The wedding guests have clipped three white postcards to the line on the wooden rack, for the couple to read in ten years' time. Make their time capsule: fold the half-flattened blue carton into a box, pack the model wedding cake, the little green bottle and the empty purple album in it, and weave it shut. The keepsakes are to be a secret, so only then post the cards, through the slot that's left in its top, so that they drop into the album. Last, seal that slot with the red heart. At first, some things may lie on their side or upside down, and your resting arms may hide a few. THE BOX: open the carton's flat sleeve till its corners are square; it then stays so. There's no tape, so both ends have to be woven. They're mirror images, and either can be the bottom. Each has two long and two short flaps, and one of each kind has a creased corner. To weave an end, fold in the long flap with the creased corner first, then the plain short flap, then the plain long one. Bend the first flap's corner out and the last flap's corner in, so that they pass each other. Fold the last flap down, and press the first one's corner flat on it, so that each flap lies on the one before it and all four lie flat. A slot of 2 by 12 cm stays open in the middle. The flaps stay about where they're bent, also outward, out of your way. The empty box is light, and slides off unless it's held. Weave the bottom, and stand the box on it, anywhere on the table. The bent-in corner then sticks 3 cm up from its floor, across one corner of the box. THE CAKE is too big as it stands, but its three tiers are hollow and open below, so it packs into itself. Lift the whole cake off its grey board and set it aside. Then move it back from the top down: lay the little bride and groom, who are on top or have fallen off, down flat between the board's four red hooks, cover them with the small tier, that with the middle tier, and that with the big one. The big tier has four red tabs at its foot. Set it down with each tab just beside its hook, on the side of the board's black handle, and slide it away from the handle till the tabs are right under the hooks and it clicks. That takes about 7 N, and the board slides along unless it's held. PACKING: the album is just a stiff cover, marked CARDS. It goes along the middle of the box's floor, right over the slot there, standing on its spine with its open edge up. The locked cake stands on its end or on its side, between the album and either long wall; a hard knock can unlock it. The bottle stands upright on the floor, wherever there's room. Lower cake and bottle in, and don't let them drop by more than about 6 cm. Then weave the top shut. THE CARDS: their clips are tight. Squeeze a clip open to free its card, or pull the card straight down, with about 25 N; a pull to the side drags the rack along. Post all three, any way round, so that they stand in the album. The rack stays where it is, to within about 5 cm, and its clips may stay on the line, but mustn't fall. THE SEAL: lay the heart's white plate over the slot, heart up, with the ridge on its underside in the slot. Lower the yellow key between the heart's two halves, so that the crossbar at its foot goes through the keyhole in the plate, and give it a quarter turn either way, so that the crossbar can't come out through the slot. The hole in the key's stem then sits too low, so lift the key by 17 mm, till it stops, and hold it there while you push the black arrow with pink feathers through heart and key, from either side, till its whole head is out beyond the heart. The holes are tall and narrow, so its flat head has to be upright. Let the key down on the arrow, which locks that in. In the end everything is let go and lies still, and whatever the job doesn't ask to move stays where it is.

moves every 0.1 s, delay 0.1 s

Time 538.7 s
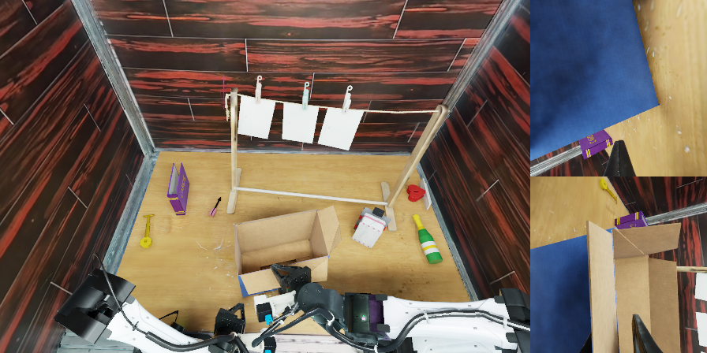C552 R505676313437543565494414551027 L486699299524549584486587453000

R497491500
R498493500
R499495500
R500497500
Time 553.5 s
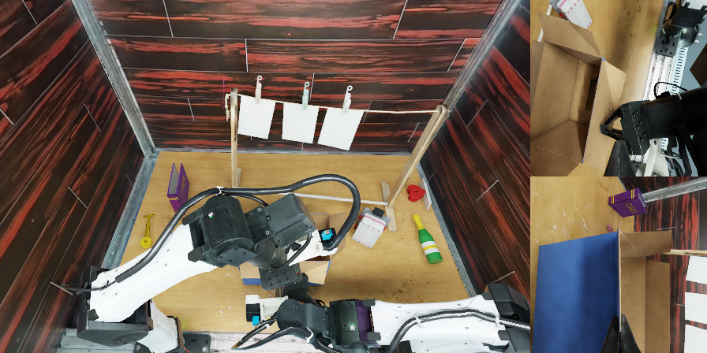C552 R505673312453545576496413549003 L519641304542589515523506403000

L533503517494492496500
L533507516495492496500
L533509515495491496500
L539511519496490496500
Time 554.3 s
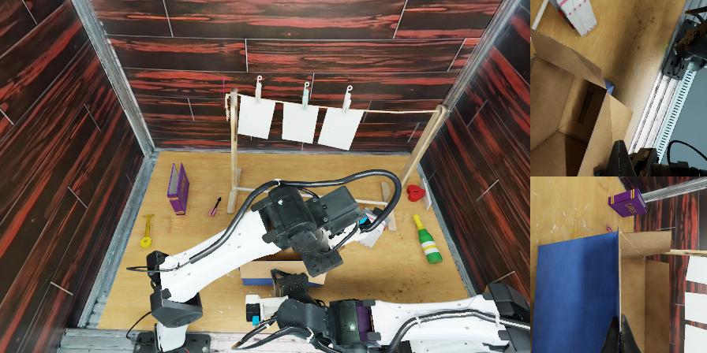C552 R505673312453545576497413549003 L537651312536592514536500407000

L530515515500492497500
L529518515500493498500
L528516514500494497500
L528514513501495497500
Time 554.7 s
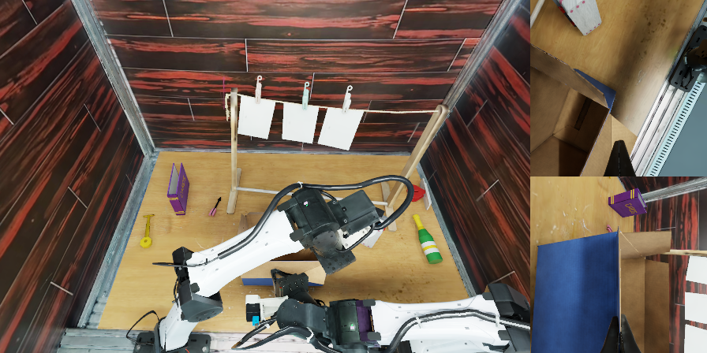C552 R505673312453545576497413549003 L544659316532594515542500409000

L526516512501496497500
L523514511501496498500
L520510509501496497500
L519508508501496496500
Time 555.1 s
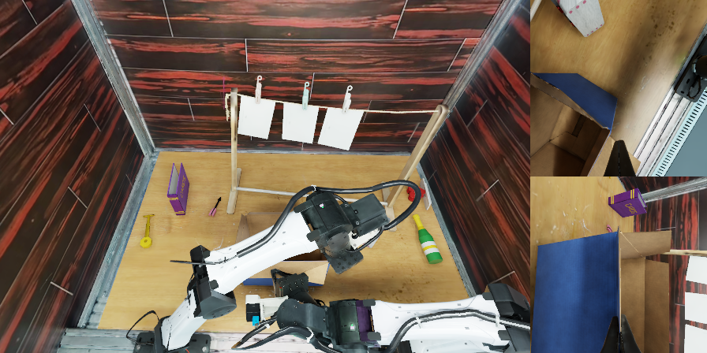C552 R505673312453545576497413549003 L549665318529594516545501411000

L515508506500497497500
L515507507500497497500
L515508507500497497500
L513506506500498497500
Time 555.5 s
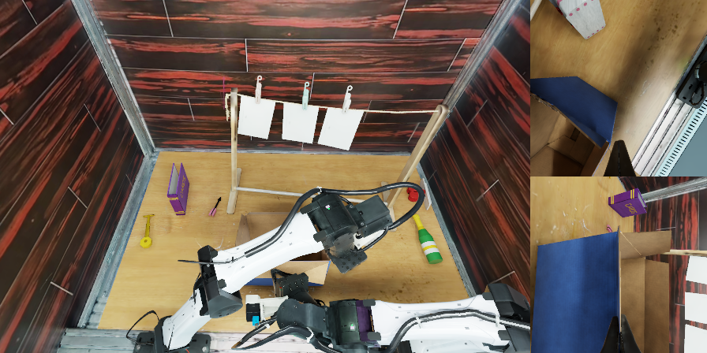C552 R505673312453545576497413549003 L551667319528595516547502412000

L512505505501498497500
L513504506501498497500
L514505506501498497500
L513505505500499497500
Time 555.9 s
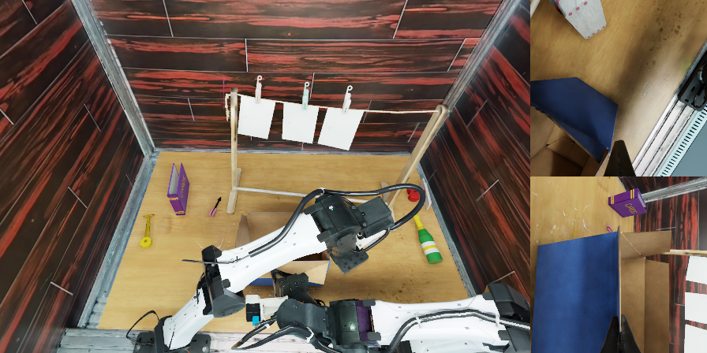C552 R505673312453545576497413549003 L552668320528595517547502412000

L510503503500499497500
L509500503500499497500
L508500503500499496500
L508500502500499497500
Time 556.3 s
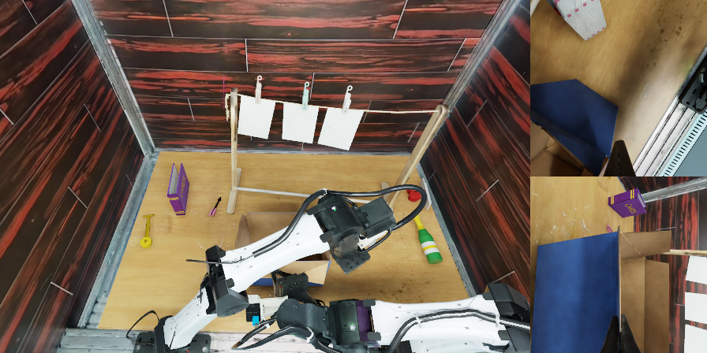C552 R505673312453545576497413549003 L553669320528595517547502412000

L507501502500499497500
L507498502500499497500
L506498502500499497500
L504499501
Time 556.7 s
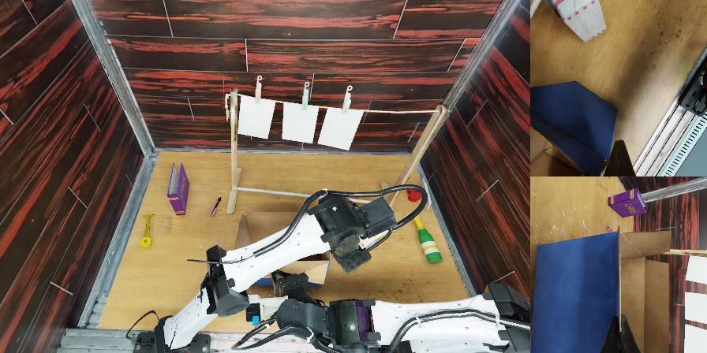C552 R505673312453545576497413549003 L554669321529594518548502412000

L503501500
hold
L500502499
L499502499
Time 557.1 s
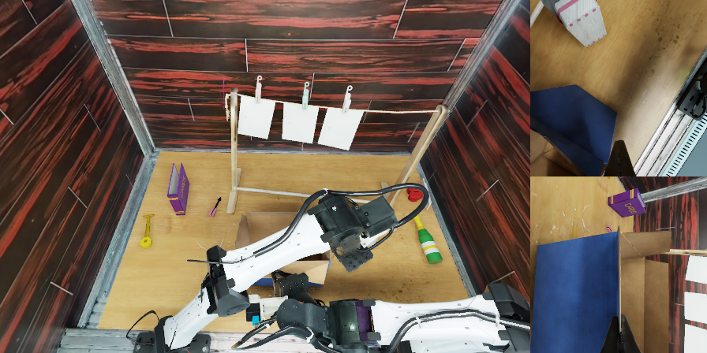C552 R505673312453545576497413549003 L555669321530594518549501413000

L499502500
L499502500
L499502500
L499502500
L499502500
L499502500
L499502500
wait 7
L501495500499494496500
L503490501497488491500
L505483502496482486500
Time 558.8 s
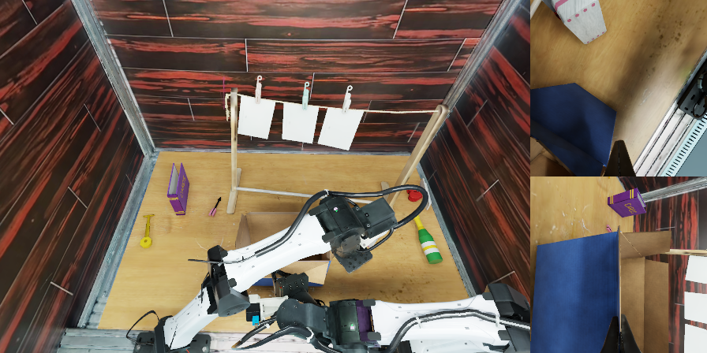C552 R505673312453545576497413549003 L554673321526595516551501414000

L507467504498478480500
L509457504499477476500
L509457504500476474500
L508471505499476475500
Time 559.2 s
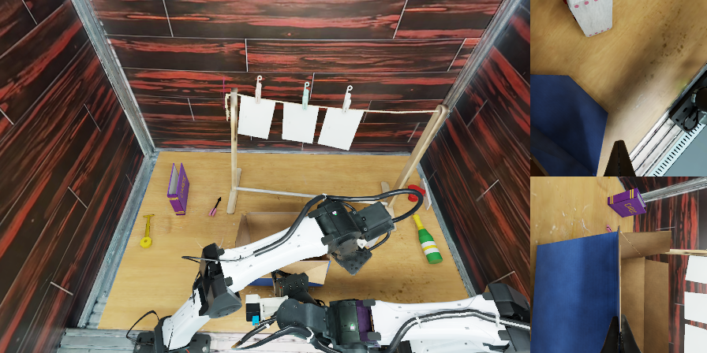C552 R505673312453545576497413549003 L555672321533593518567490426000

L508483505499475476500
L501481507500480480500
L496474510502485483500
L487465513504490486500
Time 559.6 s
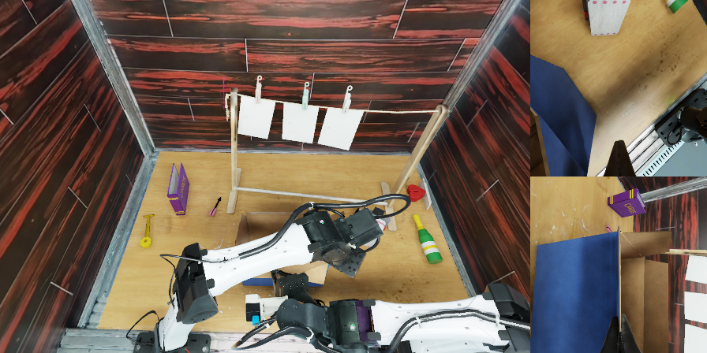C552 R505673312453545576497413549003 L554675320540590520578479440000

L479461513505494488500
L472464514505495490500
L469470513504497492500
L471480512504498493500
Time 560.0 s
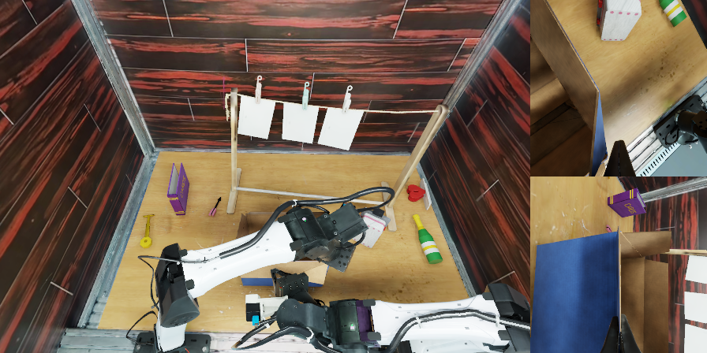C552 R505673312453545576497413549003 L546670323543587523580476445000

L473487511504500494500
L482488510504500494500
L489491515505500495500
L496493517505501494500
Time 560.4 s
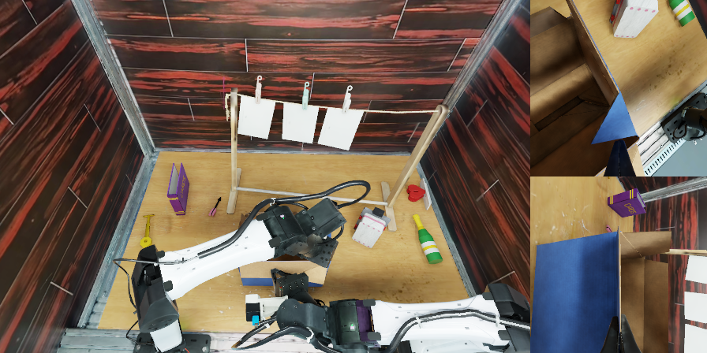C552 R505673312453545576497413549003 L539672325543587523580475446000

L499493516505501494500
L501490514505501494500
L505485511506501493500
L501479503505502493500
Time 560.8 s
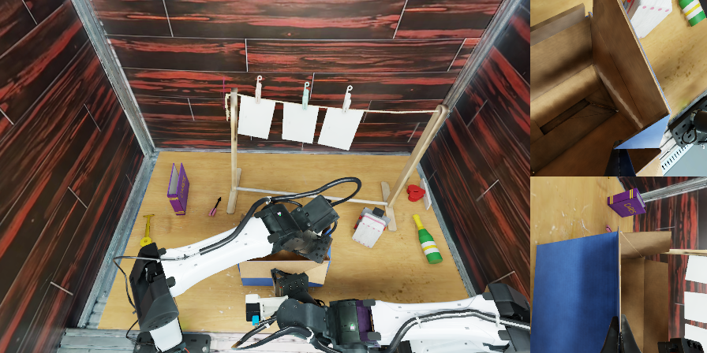C552 R505673312453544577497413549003 L537675328542588523580475446000

L495474497505501494500
L495474497505501494500
L495474498505501494500
L497478500504501495500
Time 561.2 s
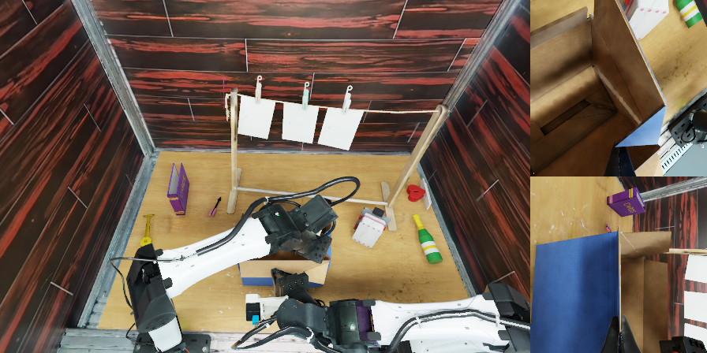C552 R505673312454544577498413549003 L537673328544587524580474446000

L498483500504501496500
L498484500504501496500
L499484500504501496500
L499484501503501496500
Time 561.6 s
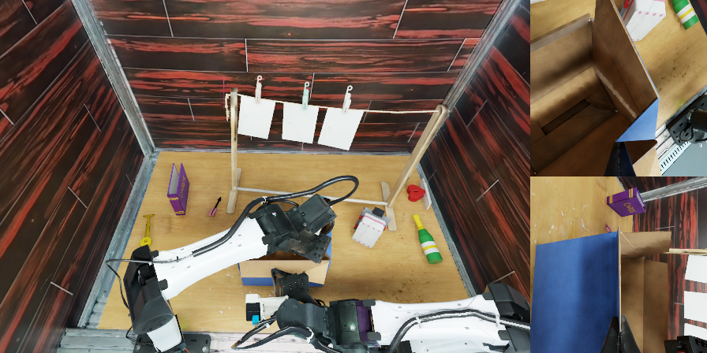C552 R505673312454544577498413549003 L536672327545586524579474445000

L500487501503500497500
L501492501502500498500
L502496501
L502497503
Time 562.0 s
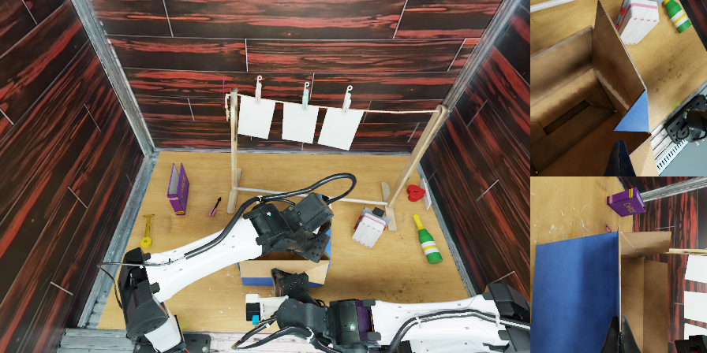C552 R505673312454544577498413549003 L536669327547585525578473444000

L502498502
L501498502
L501498501
L501498501
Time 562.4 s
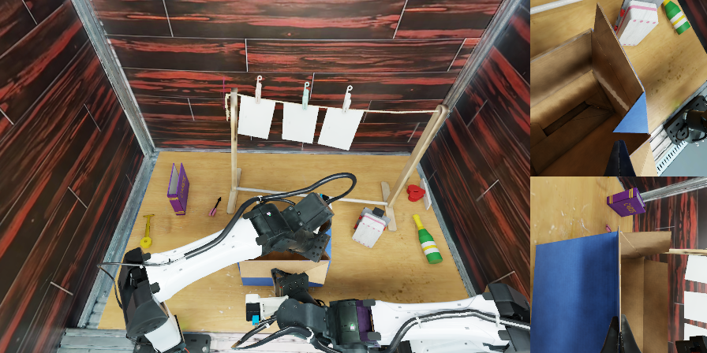C552 R505673312453544577497413549003 L536669327547584526578473444000

L501499501
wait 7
L497491503504501503500
L494482507507503506500
L498482520511504510500
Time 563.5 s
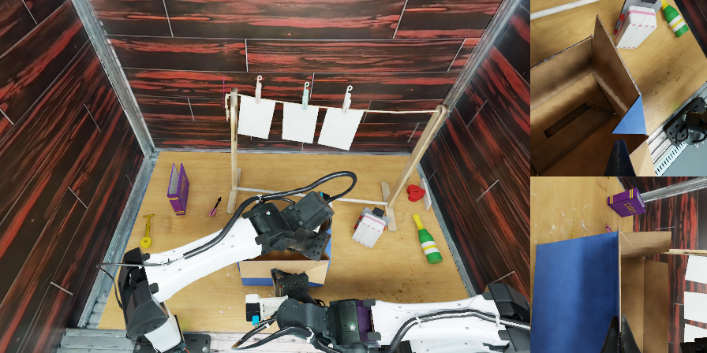C552 R505673312453545576497413549003 L536664329548583529578474443000

L503493532512505514500
L504511532509505517500
L503527532508504519500
L502530529508504518500
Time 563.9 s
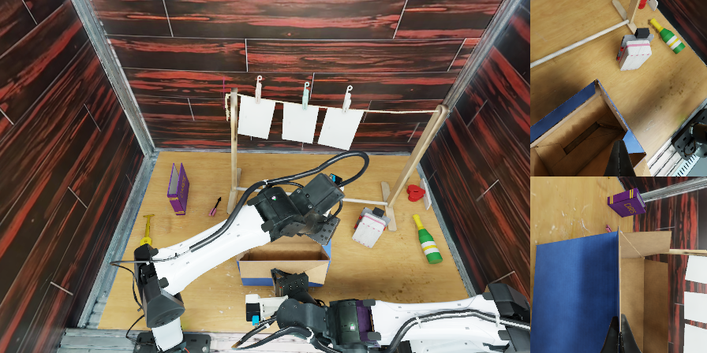C552 R505673312453545576497413549003 L540659338544581538577488437000

L509524520506503514500
L516518513504502510500
L522513505502501507500
L524512499500501506500
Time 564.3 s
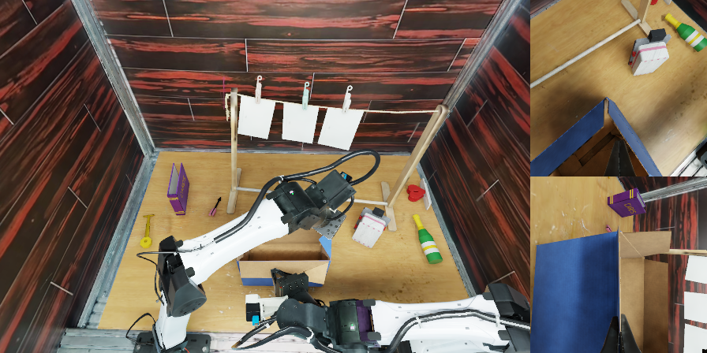C552 R505673312453545576497413549003 L545662345539582543576498435000

L525516494499501505500
L522521494497500505500
L510523496497499506500
L502520497496499505500
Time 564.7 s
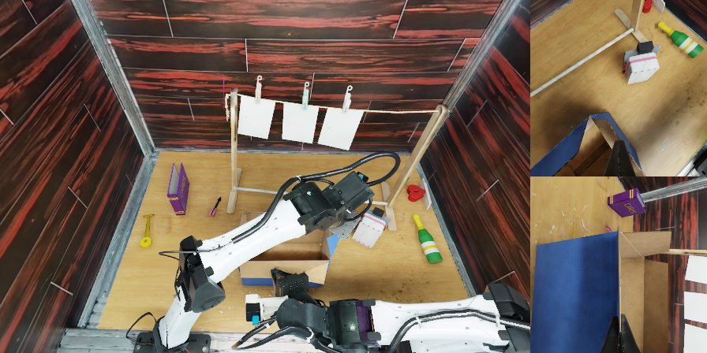C552 R505673312453545576497413549003 L553662344539581544574500433000

L488508495496499505500
L479497492497499505500
L466501493497499504500
L456503495498499503500
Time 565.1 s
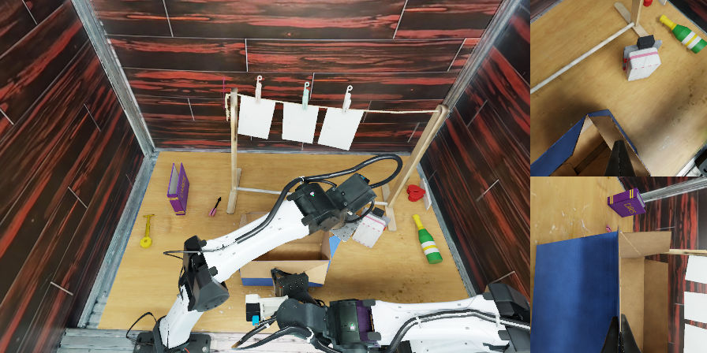C552 R505673312453545576497413549003 L551663342536583543574502433000

L462502497
L467504504
L471511506
L470520504
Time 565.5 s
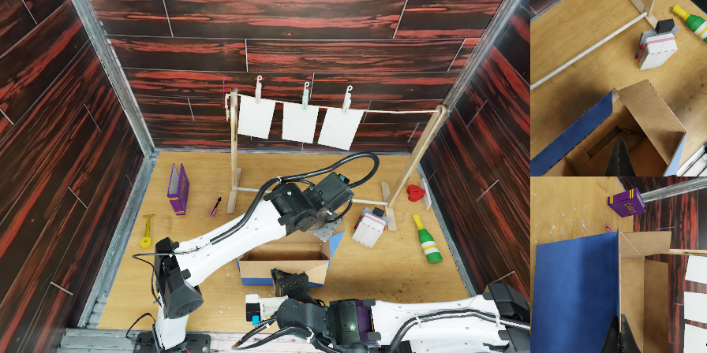C552 R505673312453545576497413549003 L537664343534584543576503435000

L469517508
L471511510500502497500
L480503516500502497500
L490494522499503498500
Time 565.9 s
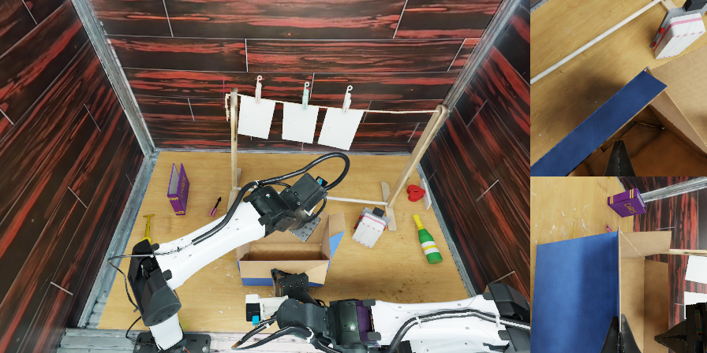C552 R505673312453545576497413549003 L526669347533584543577503436000

L500492526499503498500
L503495528499503499500
L501507518497503502500
L500517515496503503500
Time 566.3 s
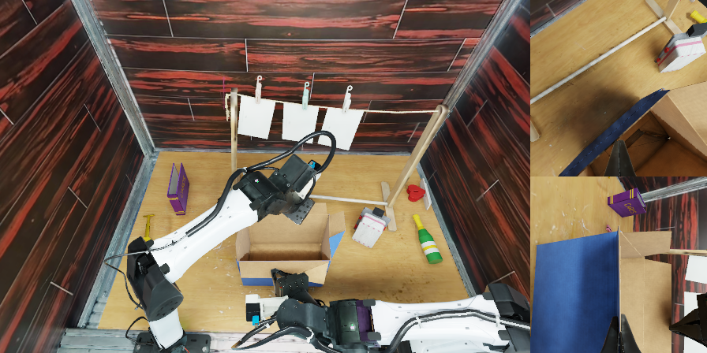C552 R505673312453545576497413549003 L526662356538581545576501436000

L500521514496502504500
L500522514495502503500
L500522513496501503500
L501522510496501503500
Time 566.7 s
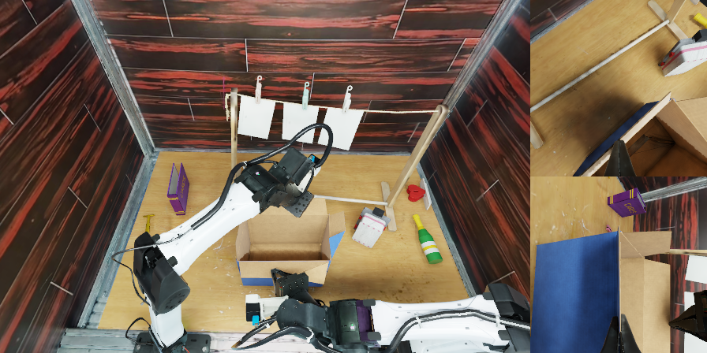C552 R505673312453545576497413549003 L526663360538581545576501435000

L501514499496501503500
L501508491496501503500
L500507490496501502500
L499507493496501502500
